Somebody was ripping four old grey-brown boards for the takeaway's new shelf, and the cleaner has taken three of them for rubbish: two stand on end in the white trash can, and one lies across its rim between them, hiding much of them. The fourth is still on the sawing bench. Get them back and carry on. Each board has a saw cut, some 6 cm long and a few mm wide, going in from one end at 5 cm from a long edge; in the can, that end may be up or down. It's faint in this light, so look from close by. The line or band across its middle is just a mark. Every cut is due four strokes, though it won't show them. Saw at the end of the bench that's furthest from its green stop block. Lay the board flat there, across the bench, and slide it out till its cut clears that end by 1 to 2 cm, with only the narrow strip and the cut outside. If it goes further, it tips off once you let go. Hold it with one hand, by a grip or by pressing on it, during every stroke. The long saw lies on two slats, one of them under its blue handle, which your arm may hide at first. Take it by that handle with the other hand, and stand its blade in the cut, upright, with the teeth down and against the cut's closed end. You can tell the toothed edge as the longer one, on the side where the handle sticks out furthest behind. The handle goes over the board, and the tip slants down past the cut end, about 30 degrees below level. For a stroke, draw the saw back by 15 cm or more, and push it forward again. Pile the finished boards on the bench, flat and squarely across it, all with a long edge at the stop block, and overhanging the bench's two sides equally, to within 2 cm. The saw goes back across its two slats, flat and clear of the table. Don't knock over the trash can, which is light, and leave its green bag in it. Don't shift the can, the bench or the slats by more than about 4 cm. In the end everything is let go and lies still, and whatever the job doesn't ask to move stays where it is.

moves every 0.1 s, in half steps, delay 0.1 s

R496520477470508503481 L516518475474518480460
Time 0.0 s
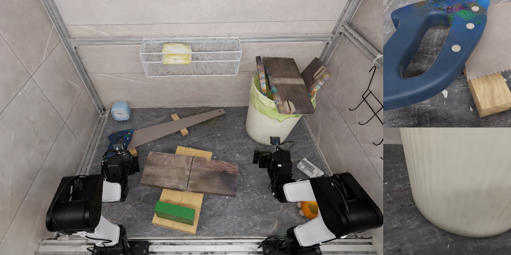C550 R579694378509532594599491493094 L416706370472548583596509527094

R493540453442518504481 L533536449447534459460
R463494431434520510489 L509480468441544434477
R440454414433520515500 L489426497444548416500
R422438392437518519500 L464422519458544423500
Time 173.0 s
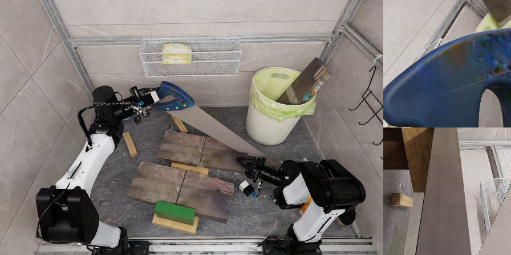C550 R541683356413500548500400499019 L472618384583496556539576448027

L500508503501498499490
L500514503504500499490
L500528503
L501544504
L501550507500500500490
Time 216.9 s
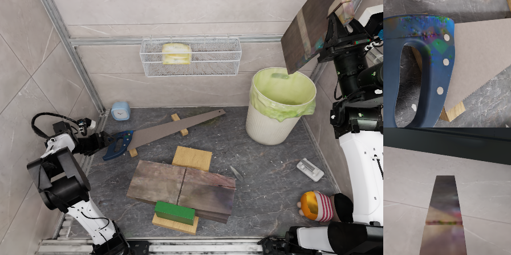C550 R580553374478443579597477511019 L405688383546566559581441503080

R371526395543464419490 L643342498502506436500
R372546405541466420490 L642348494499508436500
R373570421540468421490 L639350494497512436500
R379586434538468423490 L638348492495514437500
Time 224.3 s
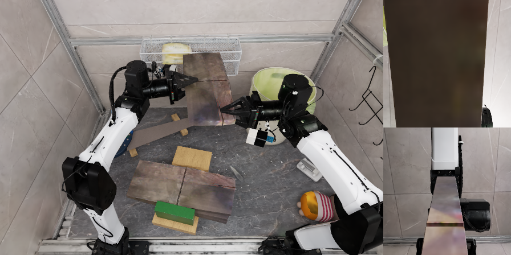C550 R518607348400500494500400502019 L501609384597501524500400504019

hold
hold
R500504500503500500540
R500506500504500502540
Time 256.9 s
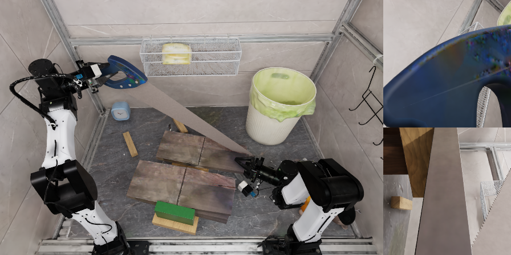C550 R539683356412499548500400499019 L432598393584495554537578449027

L468504521497498500490
L499528517500494500490
L522540515503492500490
L560566508506490500490
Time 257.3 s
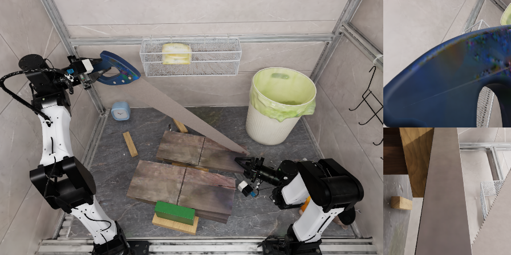C550 R539683356412499548500400499019 L429598394584496554538577448027

L598570496510488502490
L623564481514488504490
L626556476517488504490
L623560479514490504490
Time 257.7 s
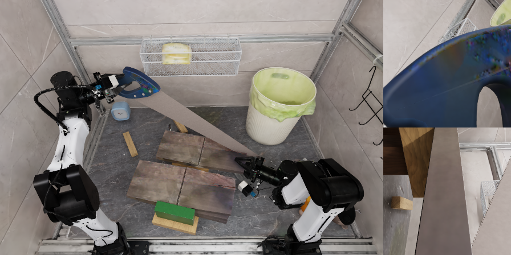C550 R539683356412499548500400499019 L446611391583495555540575447027

L618570485508490500490
L597566488503492500490
L579558489500496500490
L543534491501498501490
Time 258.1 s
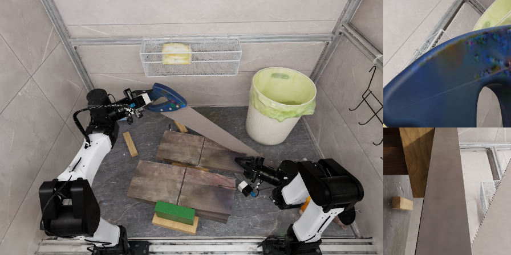C550 R539683356412499548500400499019 L467623386583495555540575447027

L522520491500502503490
L486500494498506504490
L463486495496510504490
L426460502496512504490
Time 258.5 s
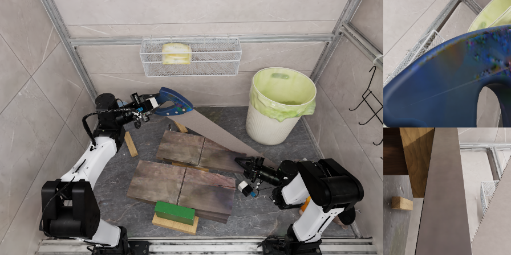C550 R539683356412499548500400499019 L470626386583495555540574446027

L392438508496514504490
L376428517494514503490
L375434523490514501490
L375438528489510499490
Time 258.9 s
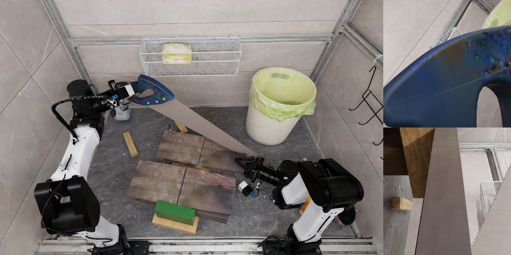C550 R539683356412499548500400499019 L452612388584495555538577448027

L372438531489508499490
L389450529492504500490
L408464529493502501490
L445490522494500500490
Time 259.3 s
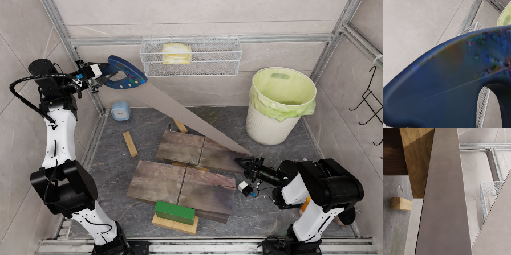C550 R539683355412499548500400499019 L432598393584495554537578449027

L468504521499496501490
L501528516501494501490
L523540514504492502490
L562564506506490500490
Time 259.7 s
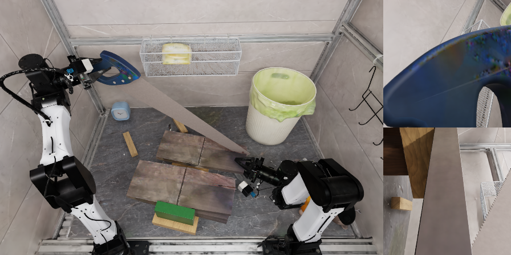C550 R539683355412499548500400499019 L429598394584496554538577448027

L599570494510488502490
L623566481515488505490
L625558477517488504490
L622558477514490504490
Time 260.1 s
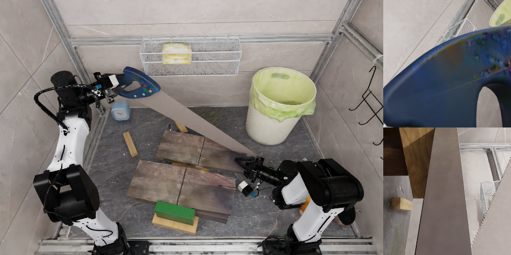C550 R539683355412499548500400499019 L446611391583496555540574446027

L617566484508490500490
L600558486503494500490
L583548485500498500490
L543522491
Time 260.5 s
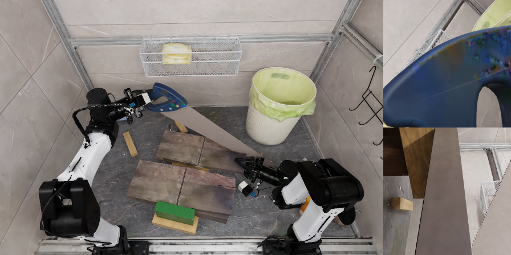C550 R539683355412499548500400499019 L468624386584496555539574446027

L517506495
hold
L500496497
L500496497
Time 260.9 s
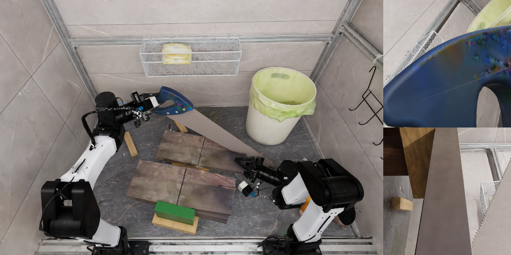C550 R539683355412499548500400499019 L471625386584496555539574446027

L500496497
L500496497
hold
hold
hold
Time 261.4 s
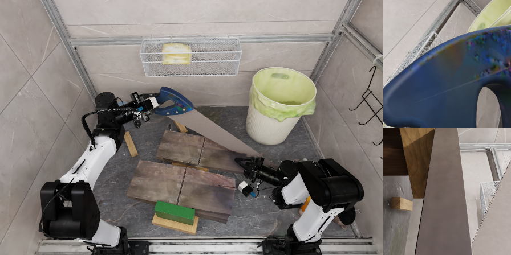C550 R539683355412499548500400499019 L471625385584495555539575446027

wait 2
L482490500499504501490
L463482501493510501490
L423456507493512501490
L387434515491512502490
L371428524489512499490
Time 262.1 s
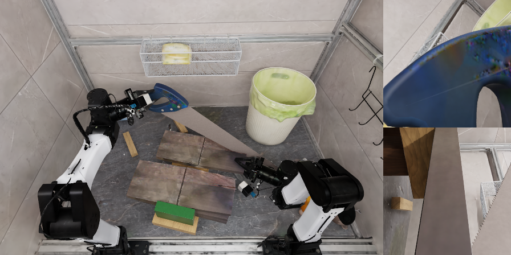C550 R539683355412499547500400499019 L464619386584495554538576448027

L371436530485510498490
L369442534482508498490
L366442539482506498490
L383454537485502498490
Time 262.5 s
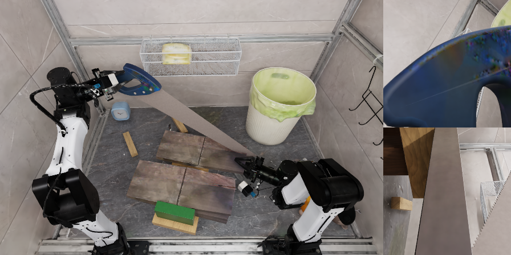C550 R539683356412499548500400499019 L442603390585495553536579450027

L400468533487500498490
L436494528490498498490
L459508526495496497490
L493532519497494497490
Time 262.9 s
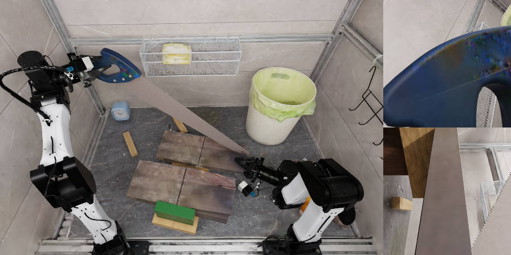C550 R539683356412499548500400499019 L430594393584496553536579450027

L516544518501490499490
L557568510501488499490
L594568497508488500490
L620564484513488502490
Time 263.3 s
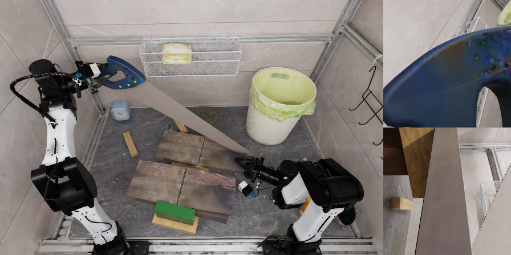C550 R539683356412499548500400499019 L434603394584496555539575447027

L620560481513488502490
L614566484508488500490
L611574489503488497490
L592570495497490497490
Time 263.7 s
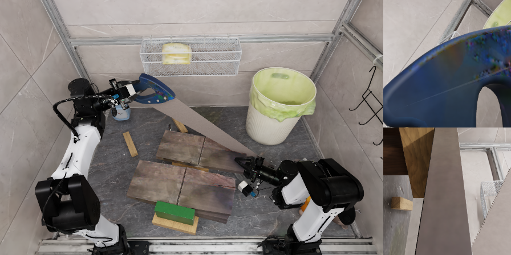C550 R539683356412499548500400499019 L458615387584494553538578450027

L574560496495494497490
L540538497493498498490
L517524495492502500490
L483500499490506501490
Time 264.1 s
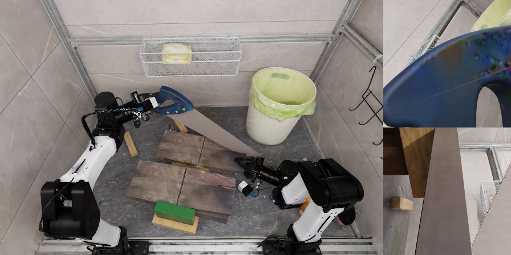C550 R539683356412499548500400499019 L471624385584494554539576448027

L460488501489508502490
L422462508487510501490
L387440515487512501490
L370430522489512499490
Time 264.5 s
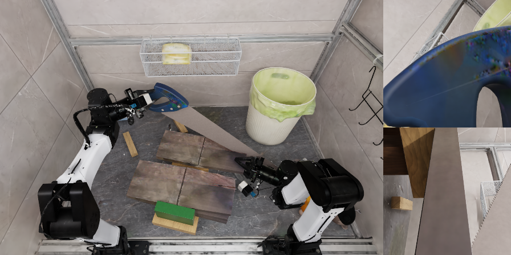C550 R539683356412499548500400499019 L464619386584495554538577448027

L368438529485512498490
L371442535482508498490
L366442539480506496490
L385452536485502498490
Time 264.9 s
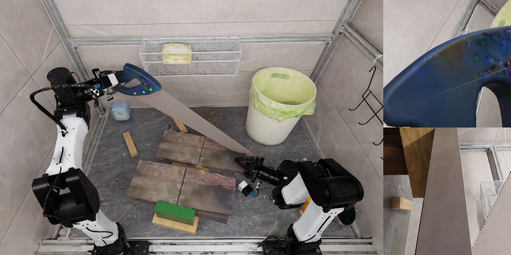C550 R539683356412499548500400499019 L442603390585495553536579450027

L400468533487500498490
L436494528490498498490
L459508526493496498490
L493532519496492498490
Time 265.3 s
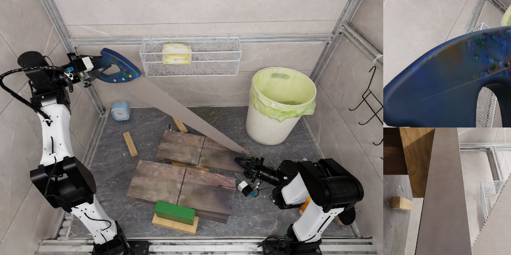C550 R539683356412499548500400499019 L429594393584495553536579450027

L516544518499490499490
L556568509501488499490
L594574500506488500490
L618570488511488501490
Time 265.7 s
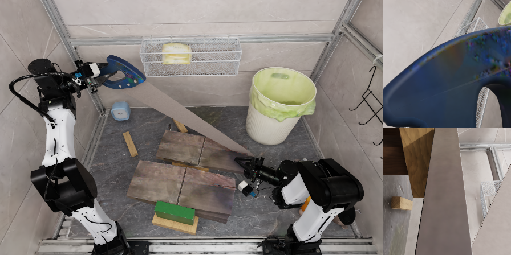C550 R539683356412499548500400499019 L434603394583496555539575447027

L620562484513488502490
L614566484508488500490
L613572488504488499490
L594570491497492497490
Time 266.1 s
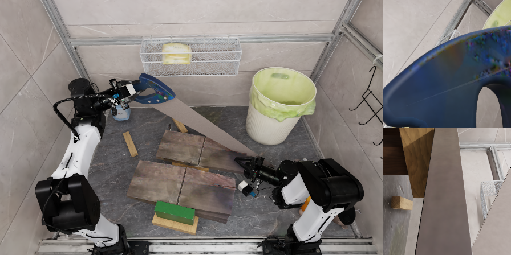C550 R539683356412499548500400499019 L458615388584494554538577449027

L577564490493498498490
L538538498493498498490
L514518501
L501508504
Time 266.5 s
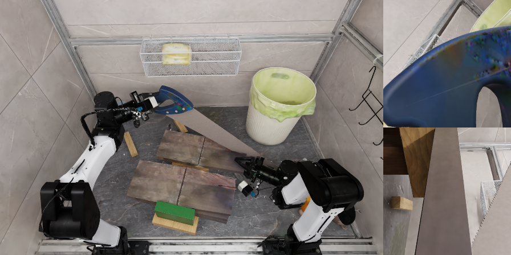C550 R539683356412499548500400499019 L471624385584495554539576448027

L498506504
L498506504
L498506504
L498506504
L498506504
L498506504
L498506504
L498506504
L500506503
L499504501
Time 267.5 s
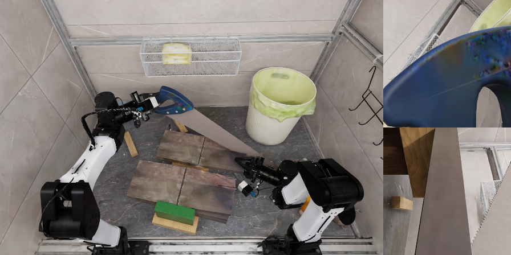C550 R539683356412499548500400499019 L471624385584495555539576447027

L499504501
hold
L497480500498502491490
L493460498494502484490
L485420498494504473490
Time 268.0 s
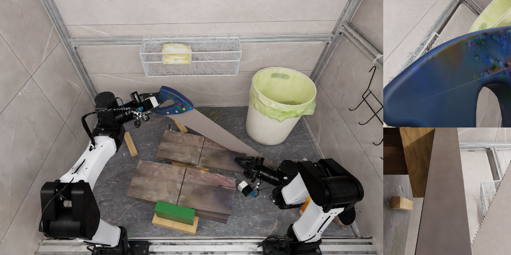C550 R539683356412499548500400499019 L471624385583495555540575447027

L480384496495506464490
L471356488501508456490
L467348481506510452490
R500504500497500500490 L449384473504512448490
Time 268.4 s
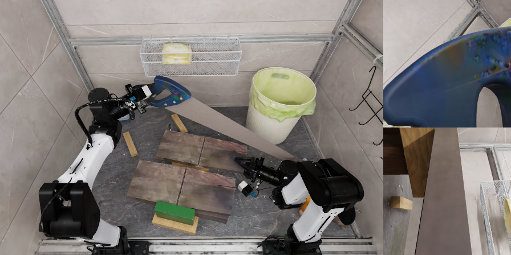C550 R539683356412499548500400499019 L468612386581485556550567446027

R500508500493500501490 L432420469499512445490
R500488500490500504490 L418456474490510444490
R500470500487500506490 L412486479482510444490
R501444501490500509490 L394488490476504452490
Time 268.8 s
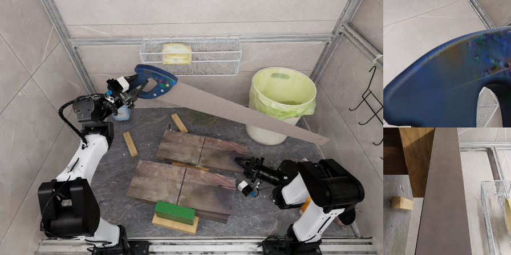C550 R539683356412500548500400501019 L458602382577466554563555445027

R500422503495500512490 L376482496472500460490
R497396503506498513490 L354464496474488477490
R494372505519496515490 L346456496477480489490
R486346496532488517490 L346446498483470502490
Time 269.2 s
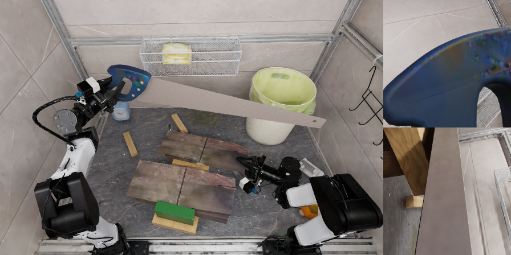C550 R541681356415507552503402518019 L438600379571463560571544445027

R477320486546478518490 L346448501485464508490
R453322456554458519490 L361472522488462508490
R433332428559438517490 L373494541490462509490
R419356406556424514490 L390528575488464505490
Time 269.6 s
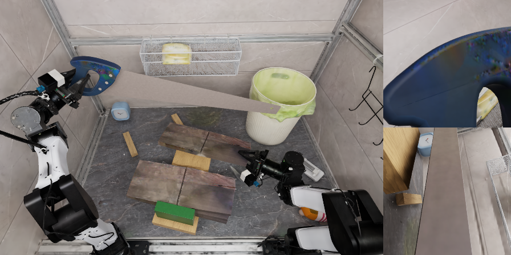C550 R541673357415505553508403522019 L416591375563470572572556460027

R409370389557416513490 L397552595486464502490
R418384396559422512490 L410582615479466497490
R431396411562434512490 L418600627476464494490
R458416438559454512490 L432618631470466487490
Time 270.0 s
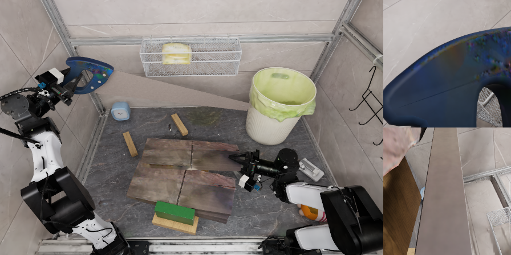C550 R529669347403500526506403524019 L406599386557478579571561466027

R474434459556468512490 L447630630463466482490
R485432471553478511490 L460642614456470481490
R487426474550482511490 L468646599450472480490
R489418470552482513490 L474654579445476477490
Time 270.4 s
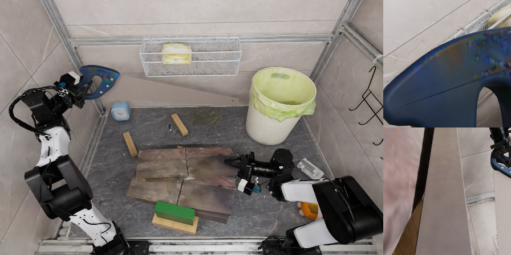C550 R526671345402500517504403524019 L401623405545493589580548464027

R489418470552482513490 L482660564440480475490
R489418470550482511490 L490668543436484471490
R489418470549482513490 L497672527432486466490
R490420474548484511490 L503674503428486462490
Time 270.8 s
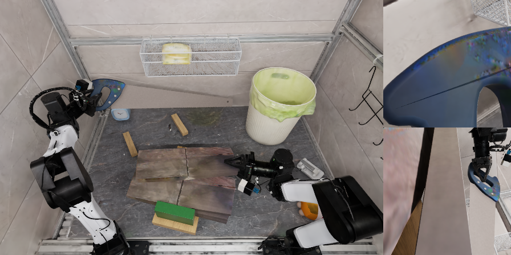C550 R526670344401499517504403522019 L398646412535514593588530463027

R493426477545486511490 L508676488427488458490
R498442483536492511490 L515676468425486452490
R500462492526496509490 L518670454425484446490
R501478499517502507490 L523656439427482442490
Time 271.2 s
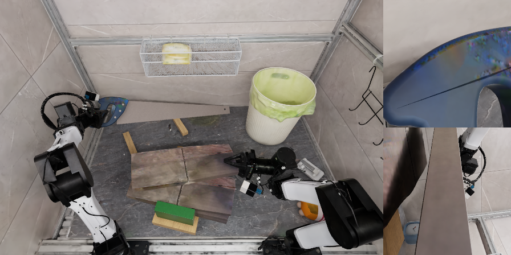C550 R525662341400494507506401508019 L396672410527544586595504468027

R501488504510504505490 L525640429430480439490
R501494510504506502490 L524618428438478440490
R501500510499506501490 L527600428445478442490
R499504511497506500490 L523568445463484453490
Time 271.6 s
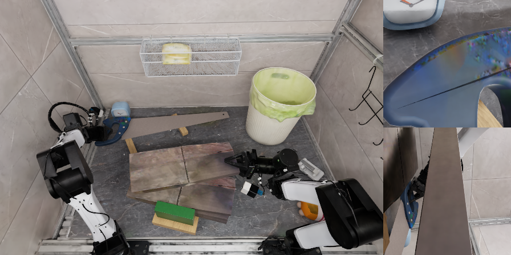C550 R525660340400492506508400501019 L397695400526567569596478485027

R501504510497506500490 L522540464478490461490
R501504510497506500490 L524514484493498468490
R500504508 L527500497500502470490
R501504507 L528494502504504472490
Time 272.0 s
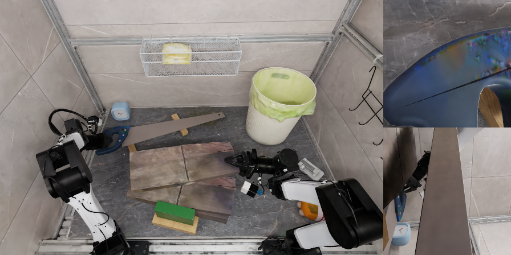C550 R525660341401491507509400501019 L396702393525575561595469499027

R500504503 L530494503504506472490
L530494503506506473490
L530494503506508473490
L528490504507508475490
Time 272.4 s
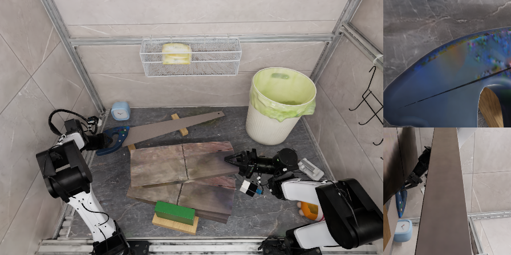C550 R525660341401492509508400503019 L396703393525575561595468500027

L531486505508510476490
L532478509511510479490
L533474510511512482490
L529476509511512485490
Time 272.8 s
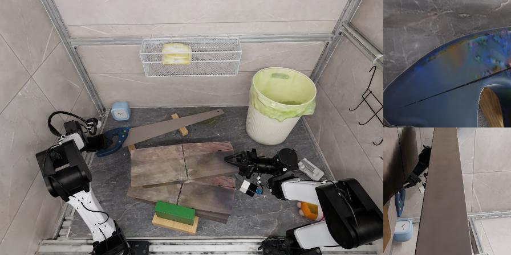C550 R525660341401492509508400503019 L396704392528575560593464502027

L524480508511510488490
L518482508509508492490
L512486508506506495490
L505490506504504499490
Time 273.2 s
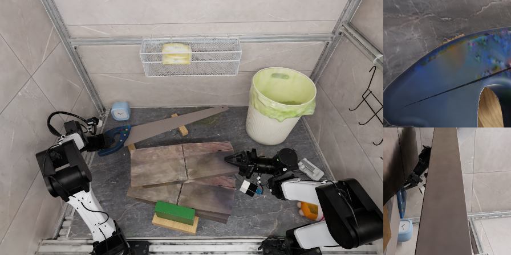C550 R525660341401492509508400503019 L399703393534572561591459498027

L501492504
L498494504
L499498501
L499498501
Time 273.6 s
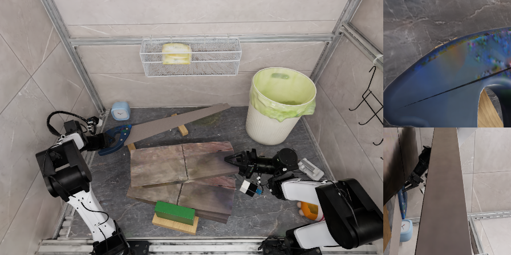C550 R525660341401492509508400503019 L399702393535570562591458496027

hold
hold
R499520499502494490490 L494512508503496503490
R497542500502488482490 L489524515504492504490
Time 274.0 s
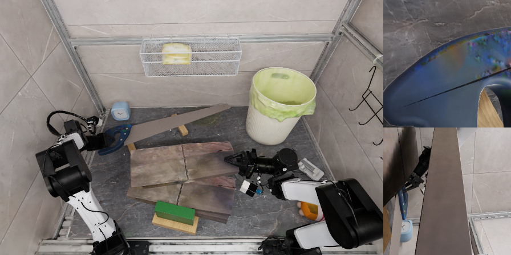C550 R525661341401492509508400502019 L399702394535570562591458496027

R498544504504488483490 L489540518501490504490
R500538508505492488490 L492560512497490503490
R501534507503496495490 L500570503493490501490
R501536507 L502570496492492500490
